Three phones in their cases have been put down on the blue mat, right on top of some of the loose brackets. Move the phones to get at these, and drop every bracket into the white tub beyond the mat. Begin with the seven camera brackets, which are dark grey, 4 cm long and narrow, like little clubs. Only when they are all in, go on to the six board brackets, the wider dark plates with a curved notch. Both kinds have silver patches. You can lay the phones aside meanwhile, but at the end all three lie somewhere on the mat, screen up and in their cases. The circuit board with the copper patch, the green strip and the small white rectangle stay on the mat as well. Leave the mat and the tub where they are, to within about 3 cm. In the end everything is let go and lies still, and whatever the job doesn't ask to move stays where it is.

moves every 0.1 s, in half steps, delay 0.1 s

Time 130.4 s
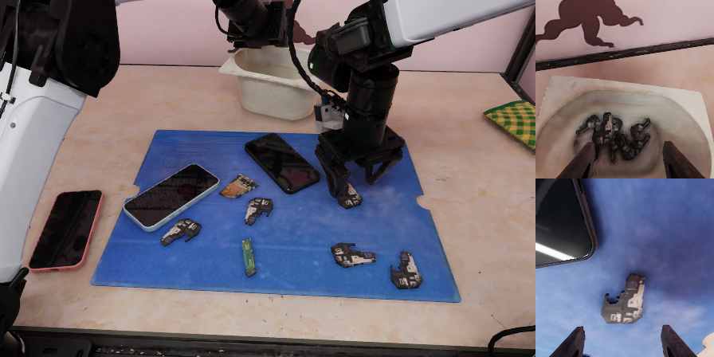C543 R530607360503600498592497538062 L503579435537568563592481467054

hold
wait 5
R498516500
R498534500
R498544500
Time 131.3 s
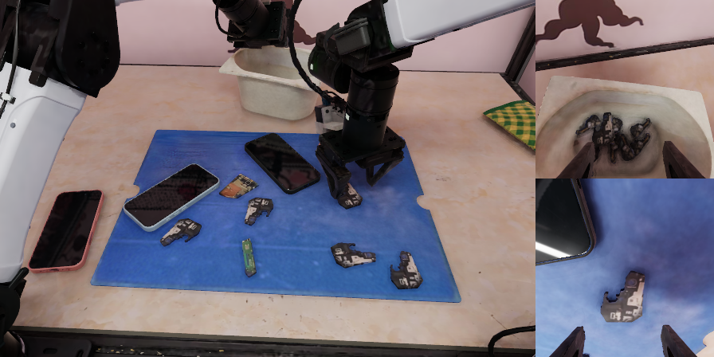C543 R530607359504600498592497538062 L503579435537568563592481467054

R496548504
R494542508
R494540508
R496538506
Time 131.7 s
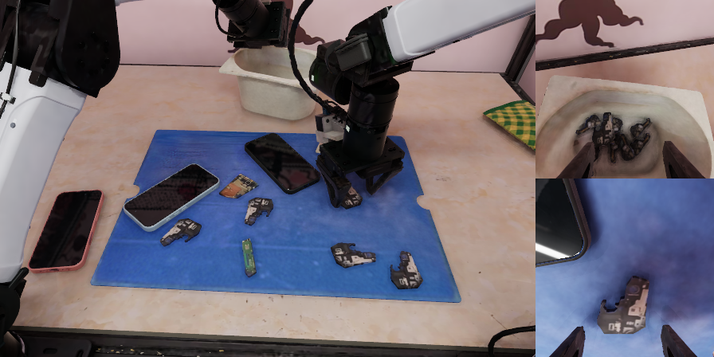C543 R530611359503600499592497538062 L503579435537568563592481467054

R498538504
R500538500
R500538498
R502538498498498498493
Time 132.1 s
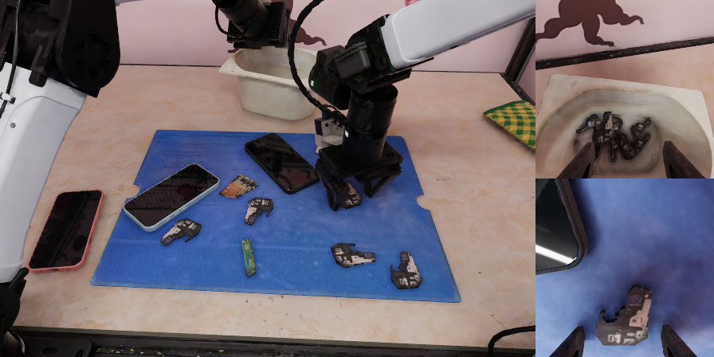C543 R530613359503600499592498538062 L503579435537569563592481467054

R504540494496498498493
R504542494496498498487
R504542494496498498490
R506540494496498496486
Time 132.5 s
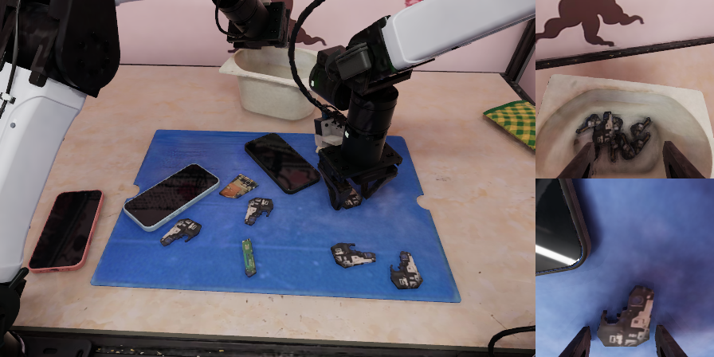C543 R530613359502600500592498538049 L503579435537569563592481467054

R506542494496498496490
R506542494494498496460
R506544492494498496462
R504514496494498496464
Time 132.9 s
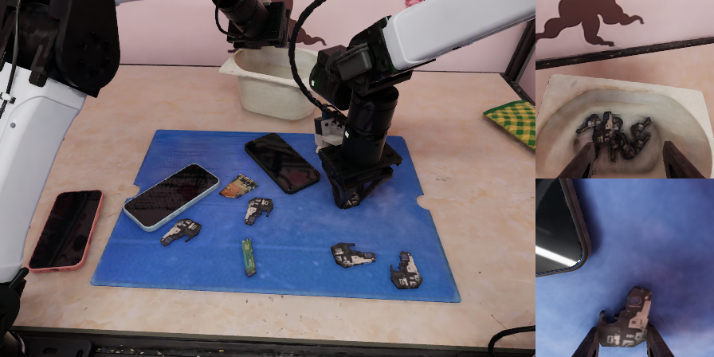C543 R530613359502600501592498538037 L503579435537569563592481467054

R502486500494500496464
R502460500494500496464
R498436504
R498440506
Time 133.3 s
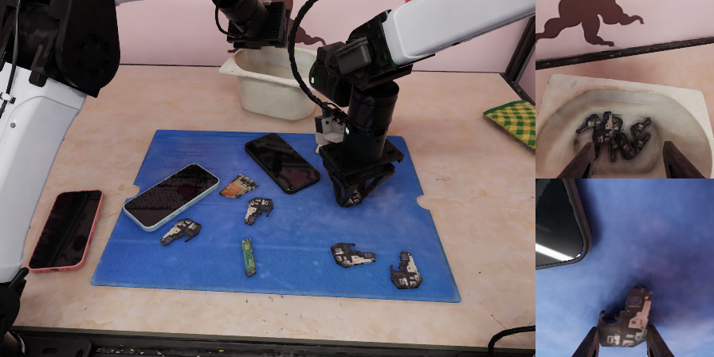C543 R530610359503600499592498538037 L503579435537569563592481467054

R500452502
R502472498
R502486500
R498490506
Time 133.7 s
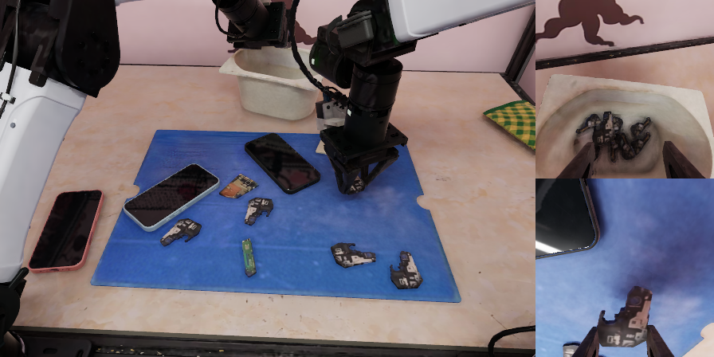C543 R530604358503600498592498538037 L503580435537569563592481467054

R496490508
R495490510
R495490512
R495492510
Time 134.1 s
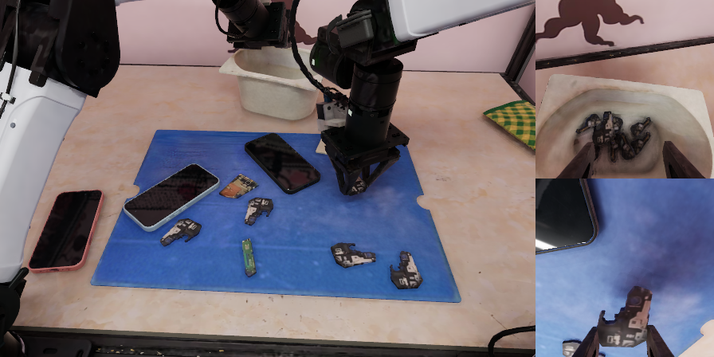C543 R530604358504600497592498538037 L503580435537569562592481467054

R496496506
hold
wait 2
L493480480494496498500
L484462461488492495500
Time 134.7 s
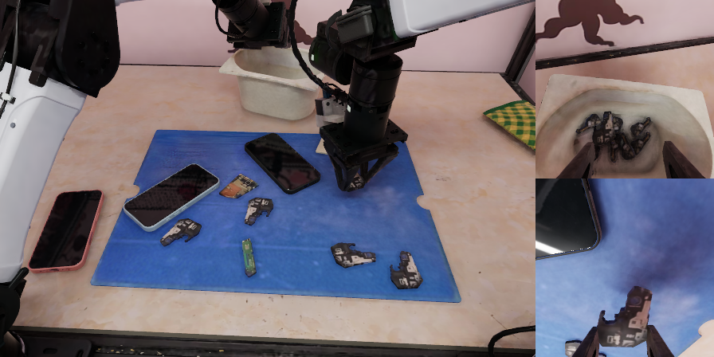C543 R530603359503600498592498538037 L502580434537569562592481467055

R493478522504500502490 L474462437482488493528
R486458543510502505490 L469468422477482491528
R481442559514504507490 L469486414473480489514
R481448559514504507490 L473510413469478490500
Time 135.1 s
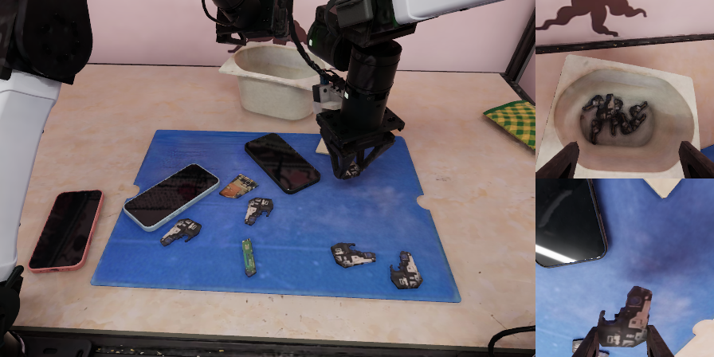C543 R527598363500600503592499538037 L498573425535573559593477473082

R487458559512504507490 L473526413467476492500
R489466561510506505490 L473532415465476492500
R486474567512506505490 L473532415465474492500
R482478573514504507490 L473530419465472492500
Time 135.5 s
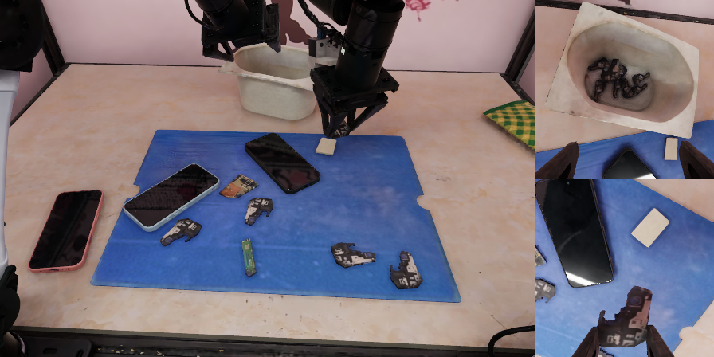C543 R523586374494599514593501536037 L493575412532579552595471486082

R482480575516504507490 L473530419468470494500
R481482581519504509490 L475534421468470494500
R477482587523504511490 L475538419466470496500
R475484594525504511490 L474538423466470498500
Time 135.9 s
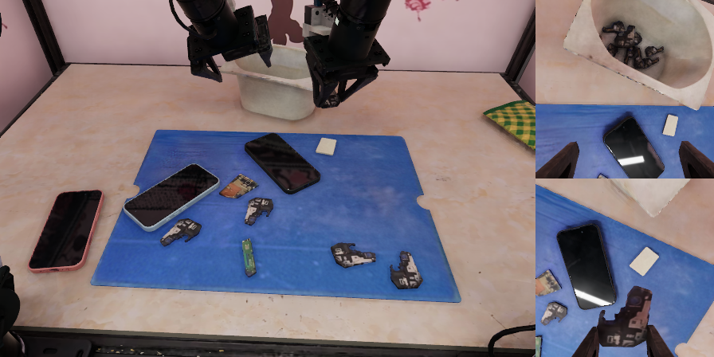C543 R520579384489597523594503534037 L488577400529585544594467502082

R472486600527504513490 L472540423466468500500
R470486606529504512490 L471542421466468500500
R470488608529504512490 L469544420466468502500
R468492612531504512490 L469544418466466504500
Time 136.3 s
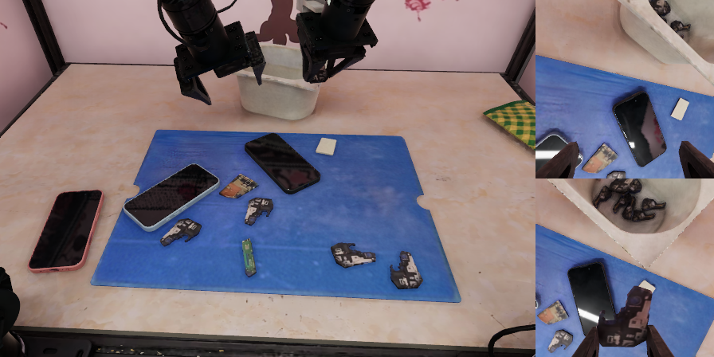C543 R516574395483593534594505533037 L484581389524590536593467519082

R467494616531504514490 L469544418466466504500
R469496616533504512490 L467546418466466506500
R469502618533504512490 L463548414466466508500
R467508620533504512490 L463550412467464510500
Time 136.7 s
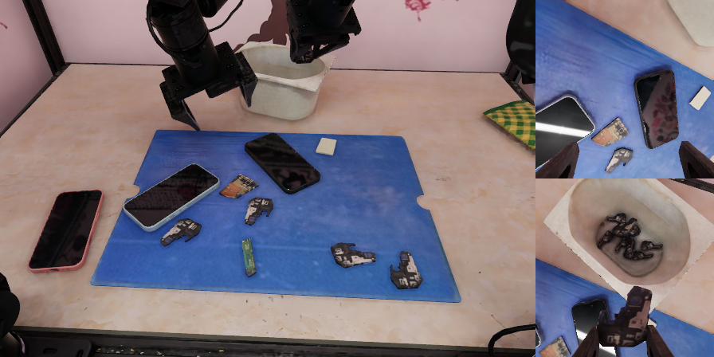C543 R511572409479587545594507532037 L480586378520594527589471535082

R467510620531504512490 L463550410467466510500
R471524616531504512490 L463550410467466512500
R474534610531504510490 L461552410469466514500
R481536589527502509490 L461552406469468516500
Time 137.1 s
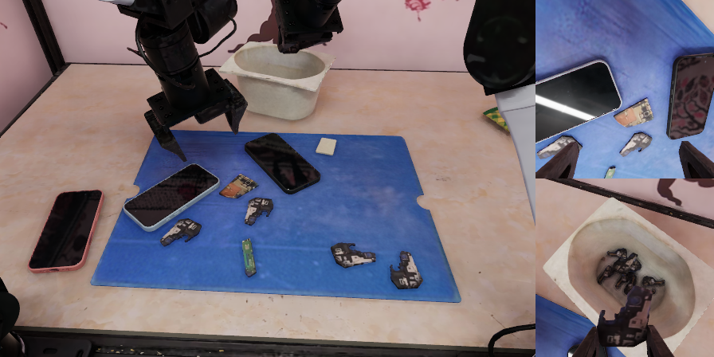C543 R506574422475580554594508532037 L475591366514597518584478550082

R484530573523502509490 L459552406471470516500
R489518559520502507490 L459550412473472516500
R493512548518502507490 L461546420475476515500
R494516540514502505490 L466542432479480515500
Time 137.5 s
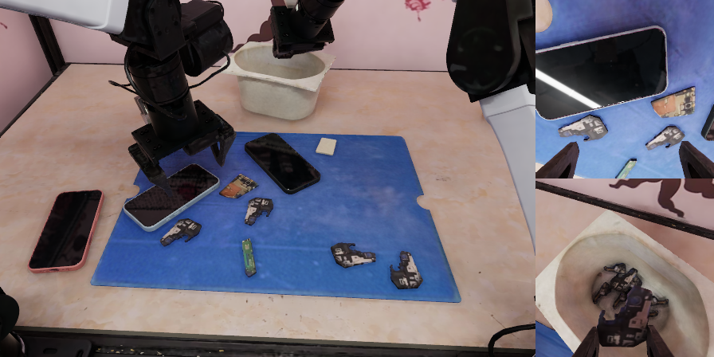C543 R504579429473577558594509532037 L471598354509599510578487561082

R498522534512502503519 L471538442481484515500
R500528530508502502519 L475534449485488513500
R501530526506502500518 L478530457487490511500
R501528524 L478526463489492511500
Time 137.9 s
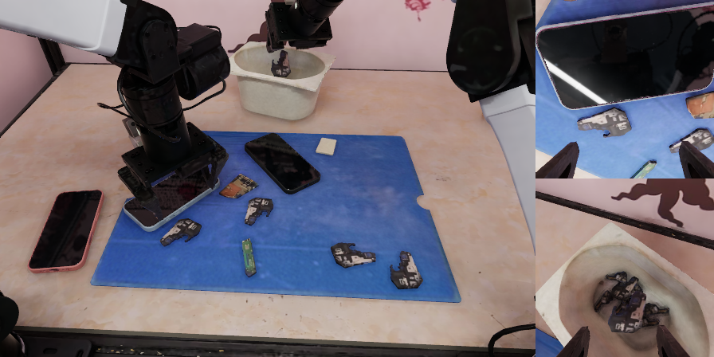C543 R504577430472574561594509532054 L468602347506600505575492565082

R501528524 L480524467489492511500
R503528524 L482522469489492511500
R503524522 L480524467489492511500
R503516516 L480522471489494511500
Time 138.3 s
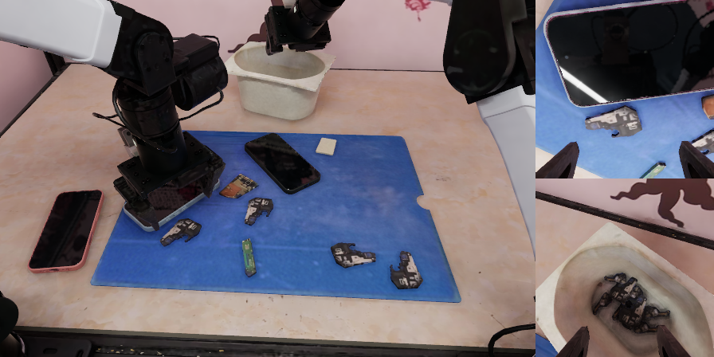C543 R504580432472574561594509532055 L467603345506600505574493567082

R501504510 L480520473489494511500
R498496506 L483520475489496511500
R498494502 L483518475489496511500
L485516477489496511500
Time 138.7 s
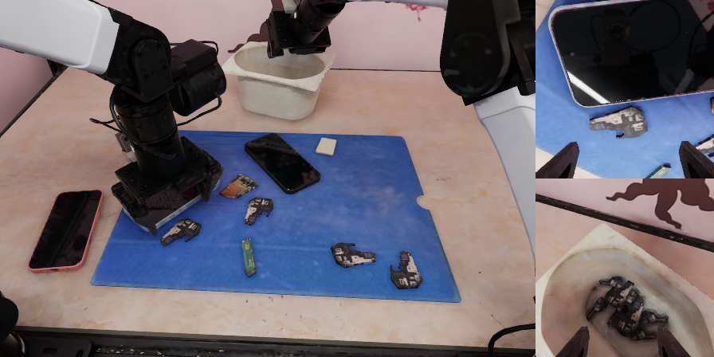C543 R504581433473573563595508532055 L466604343505600504574493567082

L485514481489496511500
L485514481489496511500
L485514481489496511500
L485514481489496511500
L485514483491496511500
L487514485491498511500
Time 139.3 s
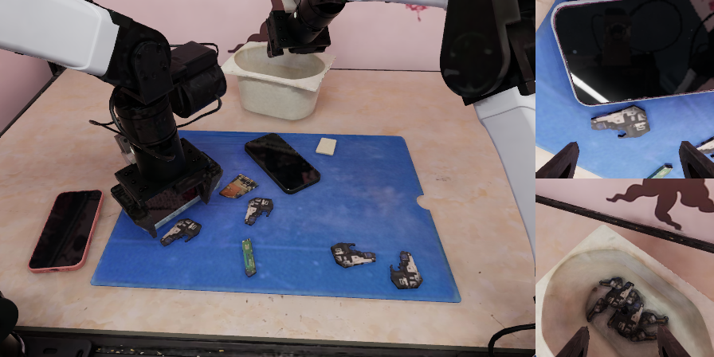C543 R504581434473573563595508532055 L466605343505600504573494568082

L489512489492498508500
L492508492496500506500
L496502498
hold
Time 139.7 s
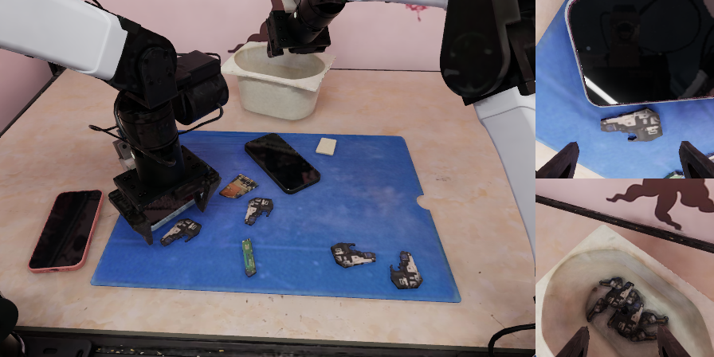C543 R504581434473573563595508532055 L465606341501600500573499568082

hold
hold
L502516500500498500500
L504530500
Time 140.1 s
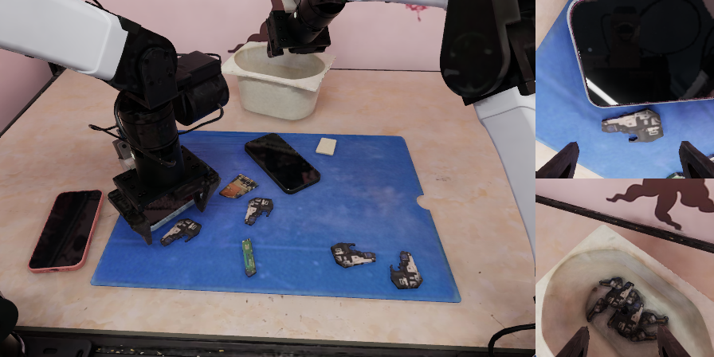C543 R504581434473573563595508532055 L465607341501600500573499568082

L504540502
L506542506
L511530509504498496500
L511522511504500494500
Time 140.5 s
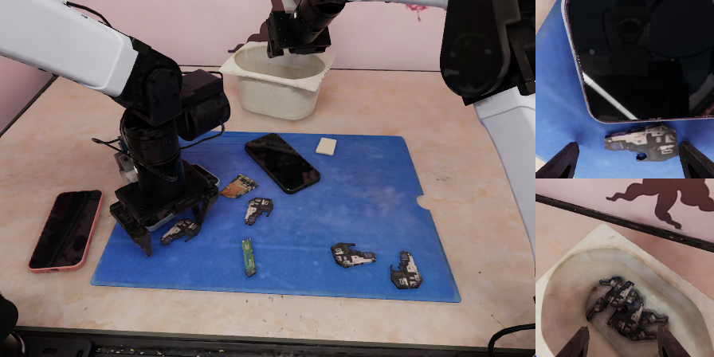C543 R504581433473573563595508532055 L464612339499600498572502569082

L506524508
L504526504
L504526502
L500526498
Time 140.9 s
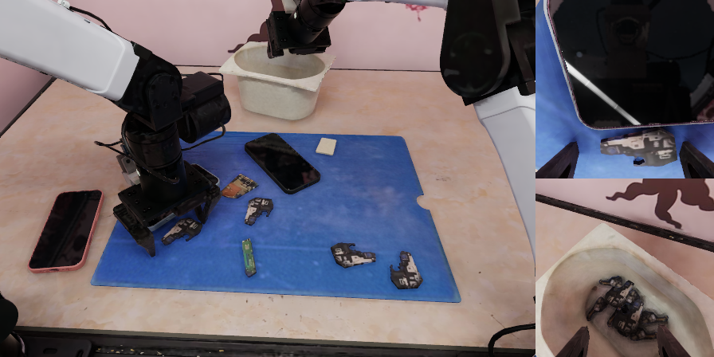C543 R504581433473573563595508532055 L465613340500600500572500569082

L498530496500500498493
L498532496500500498493
L496532494498500500488
L496530494498500500491
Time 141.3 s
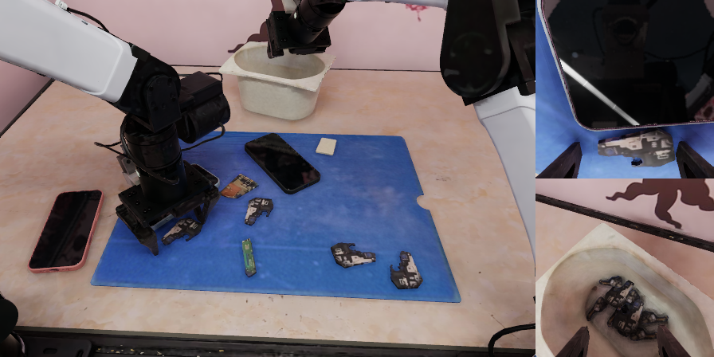C543 R504581433473573563595508532055 L465613341501600501572499569074

L496530494498500500485
L496532494498500500490
L496530494498500500460
L496532494498500500460
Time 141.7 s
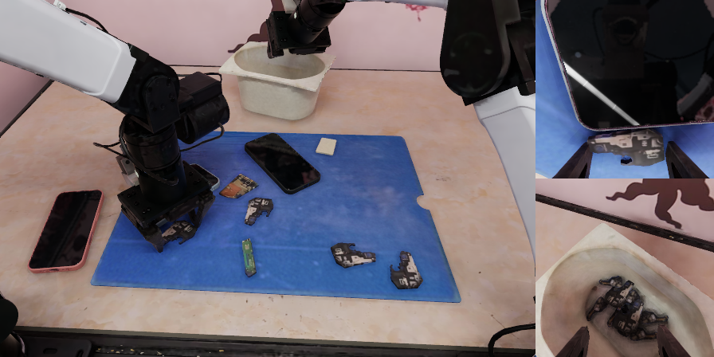C543 R504581433473573563595508532055 L465613340501600501572499569057

L500502498498500500460
L502474502496500500460
L502450502498500500460
L506428504
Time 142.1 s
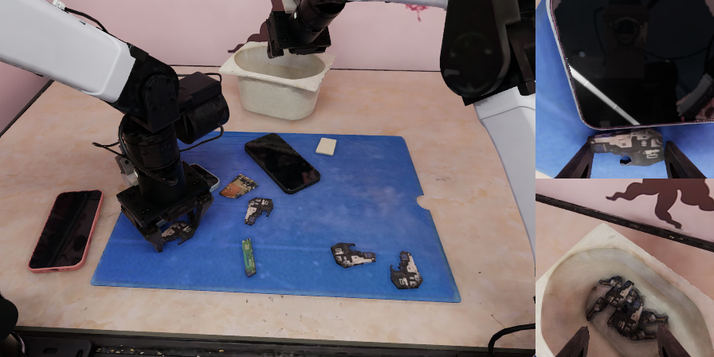C543 R504581433473573563595508532055 L464612340500600500572500569056

L504434504
L500446500
L498468498
L500480500
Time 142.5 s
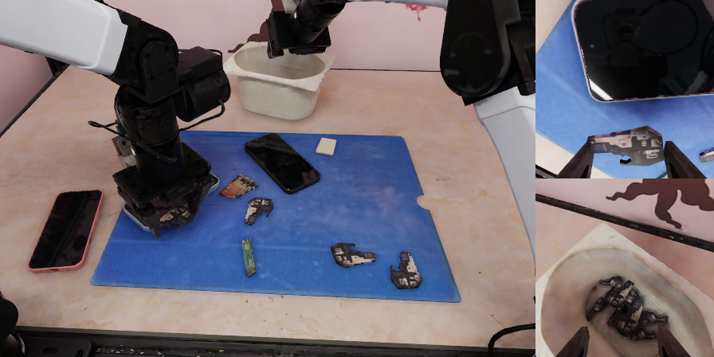C543 R504581433473573563595508532055 L465605340500600500572500569056

L504482506
L506482508
L509482510504500496490
L509484510504500496490
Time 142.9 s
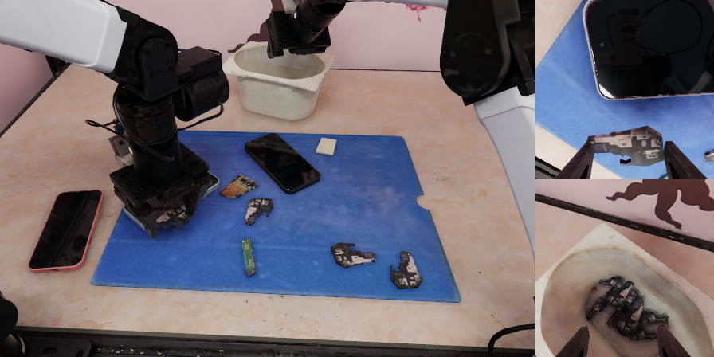C543 R504581433473573563595508532055 L464604340499600499572502569056

L506490506
L502496502
hold
hold
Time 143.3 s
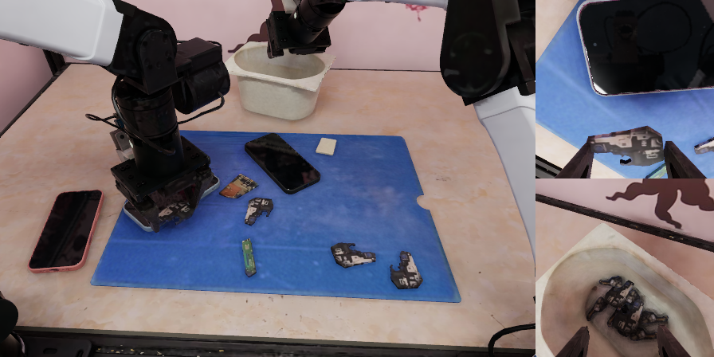C543 R504581433473573563595508532055 L465602341500600500572500569056

hold
R505486488498500500500 L512490527504504496490
R509474473496502500500 L521480553508506494490
R512462463492502500500 L530474574510508491490
R523456439490504501507 L529480581510512493490
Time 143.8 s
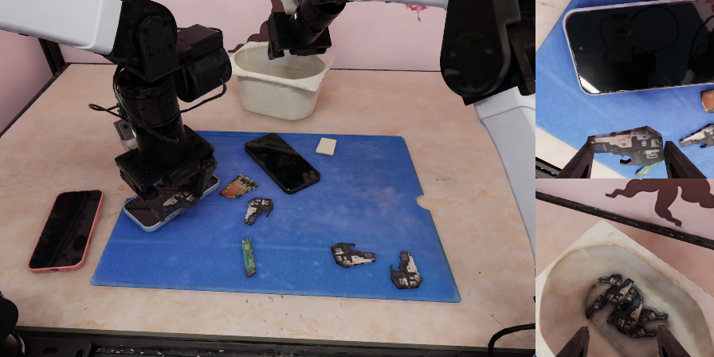C543 R505582432474574561595508531055 L468599345504600504573495568056

R532454422488506501507 L525484579510518493490
R535458410486506501500 L524484577512520493490
R533468408486506503500 L529482581516524493490
R531484406484506501500 L533482582518526493490
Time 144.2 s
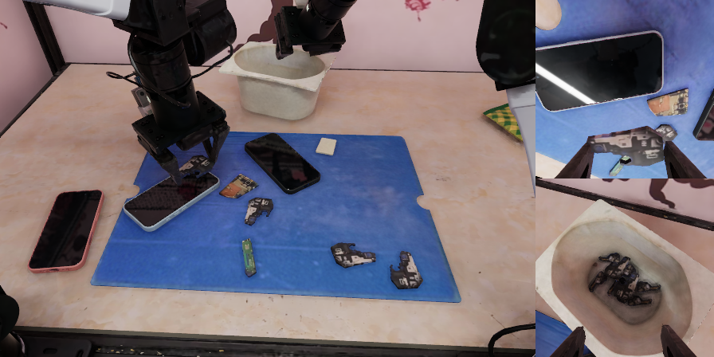C543 R510577422475578557595509529061 L472593358508599510576487564056

R529500404480506499500 L533482584520528493490
R527506404480506499500 L533480588522530493490
R526510402478508499500 L535480592524532493490
R528510400478508499500 L537480594526532493490
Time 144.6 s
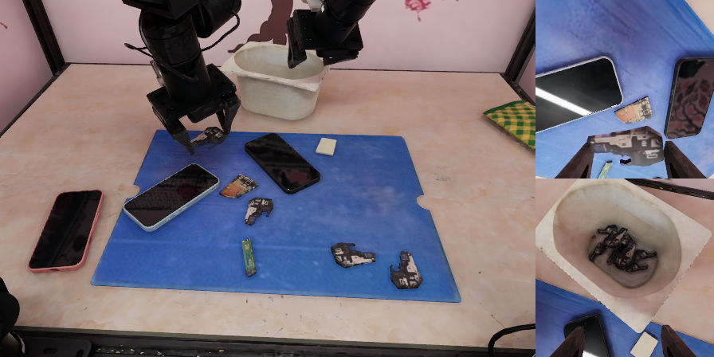C543 R515577409478583551596510525061 L476588369513597518582479553056

R529510404478508499500 L539480594528532494490
R530512402478508497500 L540478596530534494490
R530518402476508497500 L540476600534534494490
R532522400476510495500 L540476604534534496490
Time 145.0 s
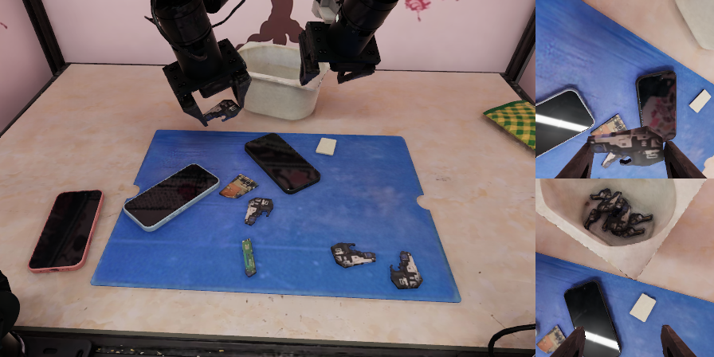C543 R519578395480588544597511520061 L481584381519594527588472538056

R532526398474510495500 L542474606536534496490
R532528398474510493500 L544474608538534498490
R532528398474510493500 L542474606538532498490
R534532396474508493500 L542474608538532498490
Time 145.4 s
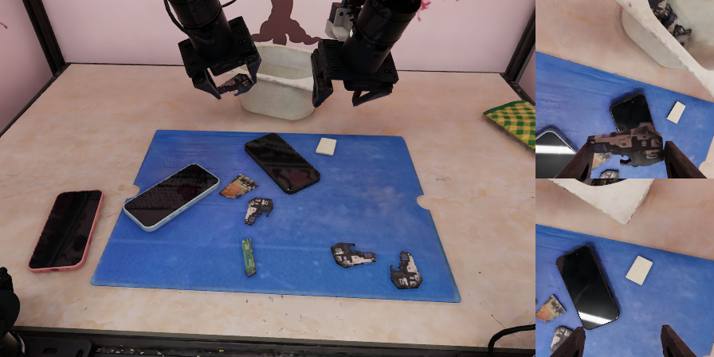C543 R524581382484592535598511515061 L486579393524590537592467520056

R534532396472508494500 L542472608538530498490
R536534396471508492500 L542474610538528500490
R536534396473508491500 L544474612540528502490
R536538394473508489500 L544474612540528502490
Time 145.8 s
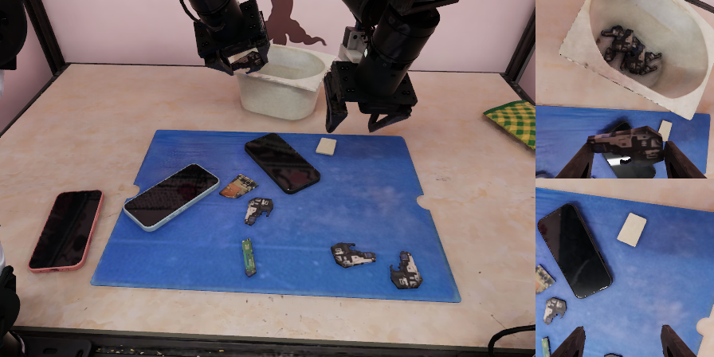C543 R528585369487596526599510511061 L491575406529584545594466503056

R538538394473508489500 L543478614540526502490
R538538396473508489500 L541482616538524502490
R540540396473506487500 L541484616538522502490
R540542396473506487500 L540500610536520502490
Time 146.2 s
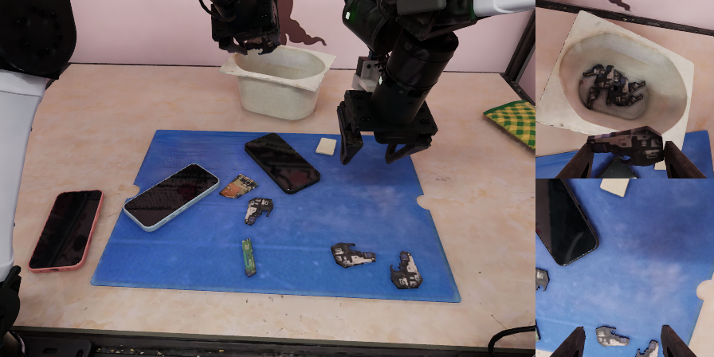C543 R533589356491598517599508507061 L497573420533578553594469488056

R538542398475504487500 L538516604534518502490
R540544398475504487500 L529516579528514500490
R540546398477502487500 L519506557522510499490
R539546404479500487500 L512496543520508497490
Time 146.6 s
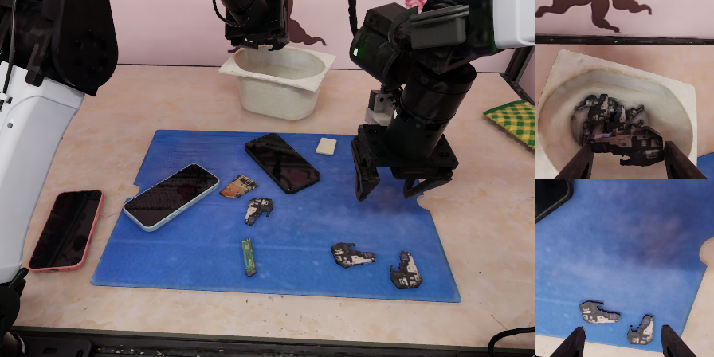C543 R537595343495599509600504506061 L501577430534574557594473479056

R535542414479500487500 L512488541520506495490
R532536426481500489500 L512494541520504495490
R525526446485502491500 L510496539518504495490
R525526450487500491500 L510498537516502495520
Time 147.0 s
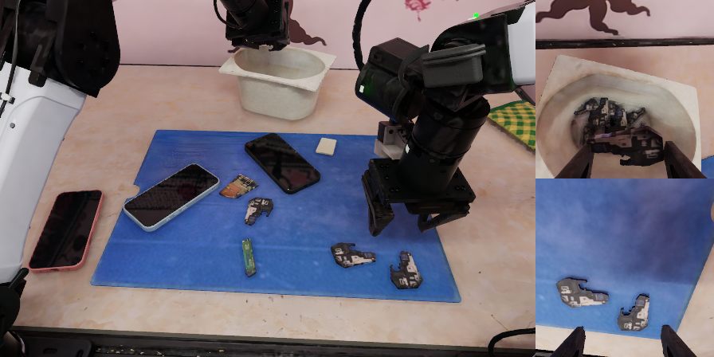C543 R540600333498600504600501507061 L502577431535573559594474477056

R523526455490500493500 L510500533514502495520
R523528455490500493500 L508500534514502495518
R522526459490500493500 L508500534514502495500
R518524465490500493500 L510498531514502495500
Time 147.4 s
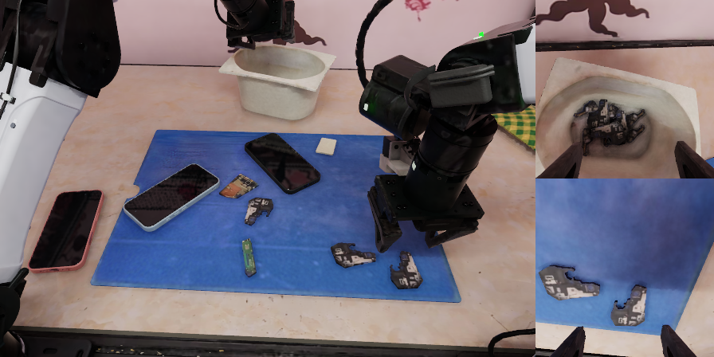C543 R542602329500600502600500507061 L502577432535573559594474476075

R518524467490498493500 L508498528512502495500
R518524465490498493500 L507494522510502495500
R518522465492498494500 L507488516508502496500
R516518469492500494500 L505486510506500496500
